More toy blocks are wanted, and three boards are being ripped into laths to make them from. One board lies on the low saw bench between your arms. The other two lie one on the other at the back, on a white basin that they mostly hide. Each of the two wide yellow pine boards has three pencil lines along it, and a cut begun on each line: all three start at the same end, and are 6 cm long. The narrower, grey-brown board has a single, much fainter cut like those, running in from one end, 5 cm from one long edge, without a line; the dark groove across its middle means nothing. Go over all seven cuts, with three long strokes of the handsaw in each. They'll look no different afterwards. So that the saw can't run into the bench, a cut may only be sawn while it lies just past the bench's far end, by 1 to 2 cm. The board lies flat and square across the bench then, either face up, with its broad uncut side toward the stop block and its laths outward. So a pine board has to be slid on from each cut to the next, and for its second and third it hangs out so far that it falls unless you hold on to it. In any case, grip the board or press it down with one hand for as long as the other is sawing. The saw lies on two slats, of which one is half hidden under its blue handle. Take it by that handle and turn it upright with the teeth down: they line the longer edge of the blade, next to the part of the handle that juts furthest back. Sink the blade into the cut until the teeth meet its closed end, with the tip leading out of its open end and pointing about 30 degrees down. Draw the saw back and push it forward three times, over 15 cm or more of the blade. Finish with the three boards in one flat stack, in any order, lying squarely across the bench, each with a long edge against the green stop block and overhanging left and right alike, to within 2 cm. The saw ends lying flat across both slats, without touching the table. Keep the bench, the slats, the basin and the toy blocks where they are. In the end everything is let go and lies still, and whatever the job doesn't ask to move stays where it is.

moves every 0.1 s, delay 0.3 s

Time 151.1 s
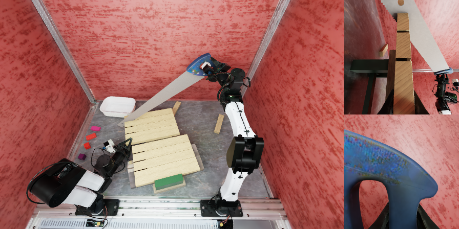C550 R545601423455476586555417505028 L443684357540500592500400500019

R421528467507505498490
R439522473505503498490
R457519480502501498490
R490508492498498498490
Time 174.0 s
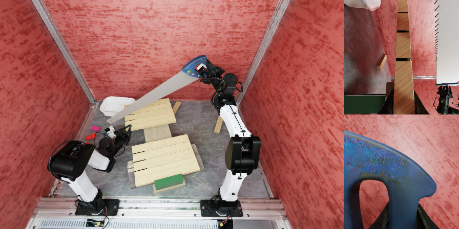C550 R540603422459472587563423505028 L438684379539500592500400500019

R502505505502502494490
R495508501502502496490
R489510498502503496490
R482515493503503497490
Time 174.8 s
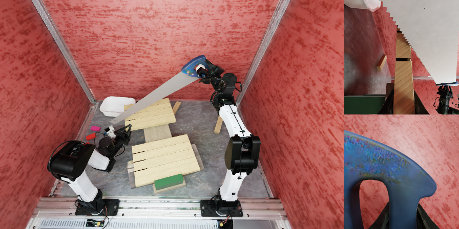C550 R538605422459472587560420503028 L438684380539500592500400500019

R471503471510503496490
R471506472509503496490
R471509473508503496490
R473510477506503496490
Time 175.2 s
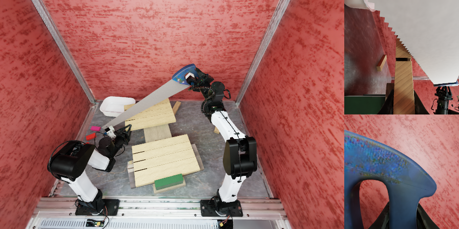C550 R526613417459473587561421504028 L438684380539500592500400500019

R476506479506502497490
R481499484506501498490
R484498490505500497490
R490498496504500498490
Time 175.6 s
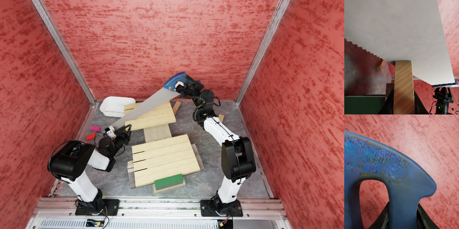C550 R516621413459475588558418504028 L438684380539500592500400500019

R494499500503500498490
R496499500503500499490
R497499500503500499490
R497499500503500499490
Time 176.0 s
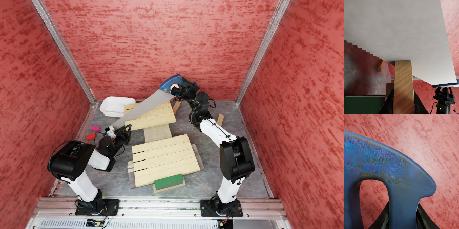C550 R511622411459475588557418503028 L438684380539500592500400500019

R497499500503500499490
R497499500503500499490
R497499500503500499490
R497498500503500499490
R498498500
R500497500
R501497499
R501497499
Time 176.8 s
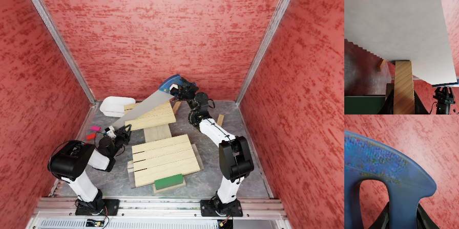C550 R510623411459474587557418503028 L438684380539500592500400500019

R502498500
R502498500
R502498500
hold
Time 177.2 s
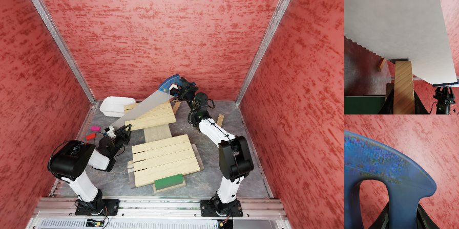C550 R510622411458473587556417502028 L438684380539500592500400500019

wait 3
R507499504498498498490
R514498507495495497490
R540487515493494497490
R564481522490495499490
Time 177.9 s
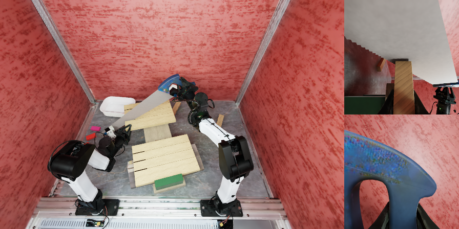C550 R509622411458473586556417501028 L438684380539500592500400500019

R582475525489497500490
R587474525489498500490
R571481520491500501490
R556491518493502501490
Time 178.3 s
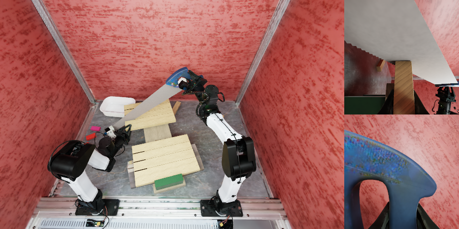C550 R523612416456472585555416501028 L438684380539500592500400500019

R522510509495504502490
R498519503497506501490
R467533493499507501490
R445542484501508501490
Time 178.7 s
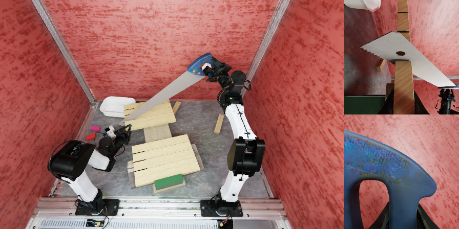C550 R546598419458471586555416499028 L438684380539500592500400500019

R427543476502506500490
R422538472504505499490
R439531477502502498490
R455528484499500498490
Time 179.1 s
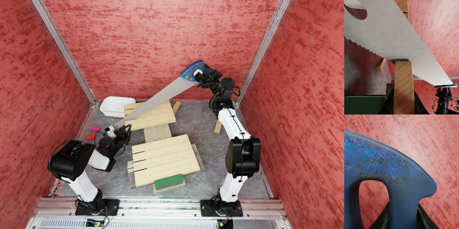C550 R534610418460473587557418501028 L438684380539500592500400500019

R487516496496498499490
R509512505492495499490
R540500515489495500490
R563489522488494500490
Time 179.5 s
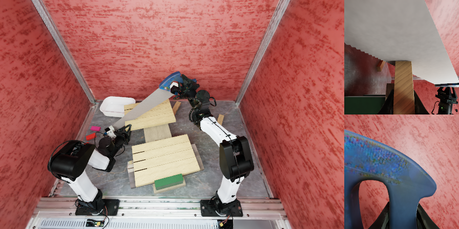C550 R510618411457471586554416499028 L438684380539500592500400500019

R581477525488495500490
R585476524488496500490
R569484520490499501490
R552495517492501501490
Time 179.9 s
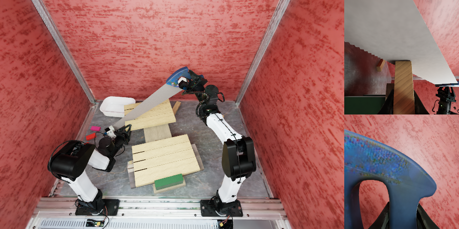C550 R524612416457472586555416500028 L438684380539500592500400500019

R518514509493502501490
R495522503496504501490
R465536493498505501490
R443545485499506501490
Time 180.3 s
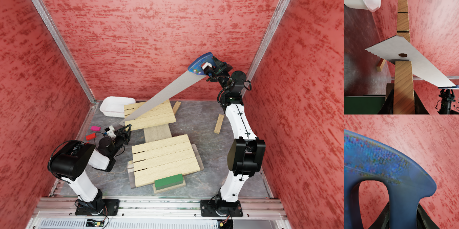C550 R547597419459470586555417497028 L438684380539500592500400500019

R424546477501505500490
R419539472503503499490
R436532476502501498490
R454529483499499498490
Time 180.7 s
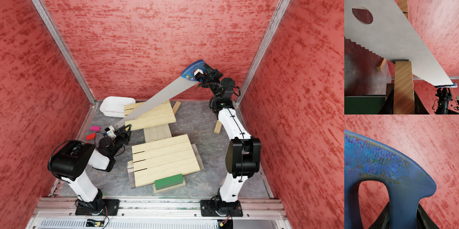C550 R534609419461472588557418500028 L438684380539500592500400500019

R485517495495496498490
R508513504492494499490
R538501514489493500490
R562489521487493500490
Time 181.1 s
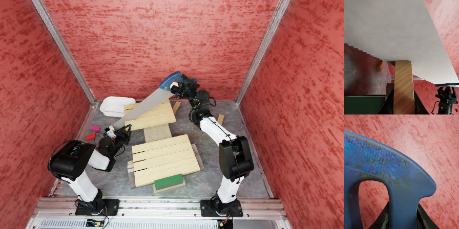C550 R510618412458471586554416498028 L438684380539500592500400500019

R579478524488494499490
R583476524488496500490
R566485519490498500490
R550496517491500501490
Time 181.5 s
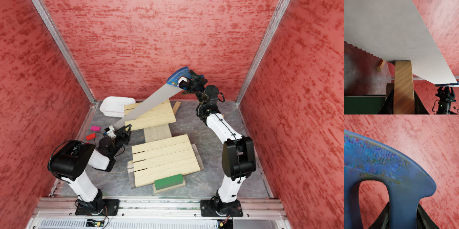C550 R524611416458471586555417499028 L438684380539500592500400500019

R517514509492502501490
R495523503495503501490
R464537493497504501490
R442546485499506501490
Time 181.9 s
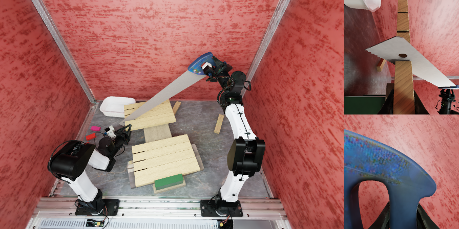C550 R547597419460469586555417496028 L438684380539500592500400500019

R423547476500504500490
R418540472503502498490
R436532476502500498490
R452530483499498498490
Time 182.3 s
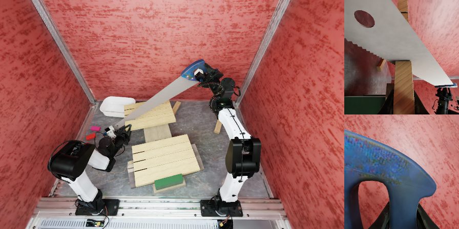C550 R534609419461472588557418499028 L438684380539500592500400500019

R483519494495496499490
R506515503491493499490
R538502514488492500490
R563489521486491501490
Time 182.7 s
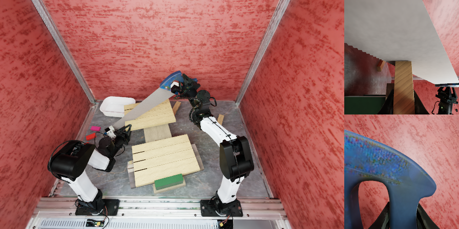C550 R511618412459470586555416497028 L438684380539500592500400500019

R586477526486492502490
R596476527486492504490
R596490527487493507490
R594505530487494510490
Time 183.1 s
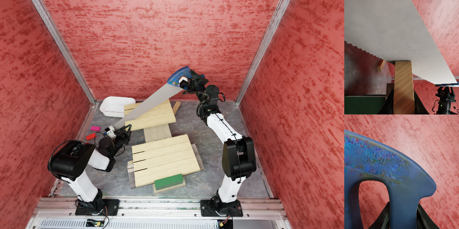C550 R526611416459470586556417498028 L438684380539500592500400500019

R578520527486496511490
R565523524488497510490
R536519514490497509490
R515510506494497507490
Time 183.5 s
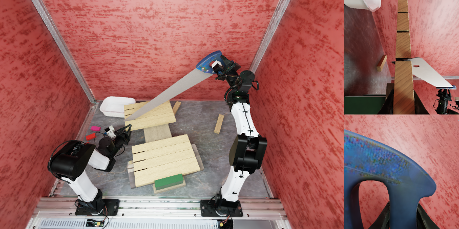C550 R561597423461468586559419497028 L438684380539500592500400500019

R501507502495497506490
R498505501495497505490
R499508502494497505490
R499509503493497505490
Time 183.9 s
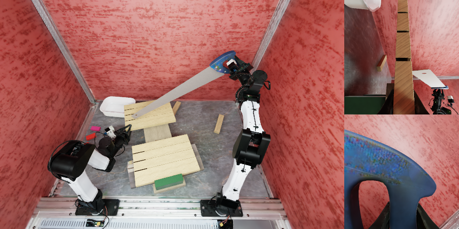C550 R575600427463469588563422499028 L438684380539500592500400500019

R499510503493497505490
R499510504493497505490
R500511504493498505490
R500510504493498505490
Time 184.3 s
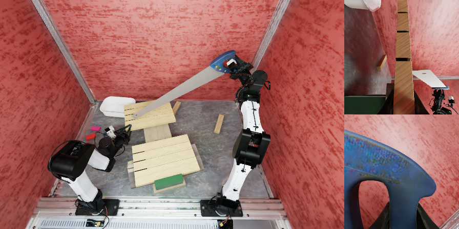C550 R575599426463468587563422498028 L438684380539500592500400500019

R501509504494499505490
R502507503495500504490
R502504502497500503490
R501503502
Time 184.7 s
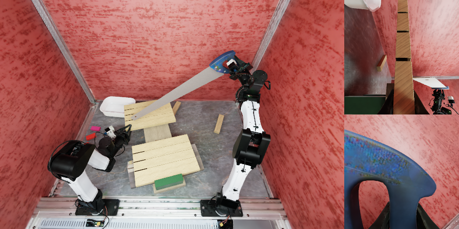C550 R574600427461470587564423501028 L438684380539500592500400500019

hold
hold
hold
hold
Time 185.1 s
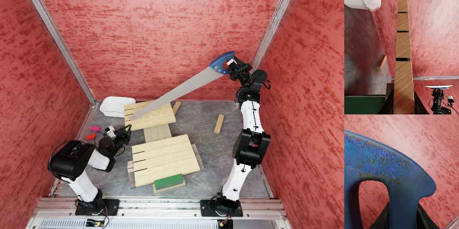C550 R574601427462472588566425505028 L438684380539500592500400500019

R499498500500502505490 L500482501507500498490
R496496500500504509490 L500463501514500496490
R483495498499505516490 L501461497514499495490
R471492493498505521490 L501459493515499494490
R460485486499505524490 L502463483513499493490
R455473479501505525490 L504467474511499492490
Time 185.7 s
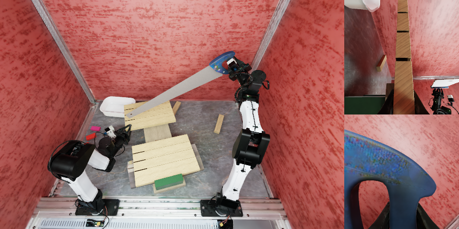C550 R574603428464471589570429505028 L438684380539499592501400499019

R456466474503504524490 L507468466510500492490
R458466474503504523490 L511469462510501491490
R469473478503502517490 L515468460510504491490
R477480482502501511490 L519468460510506490490
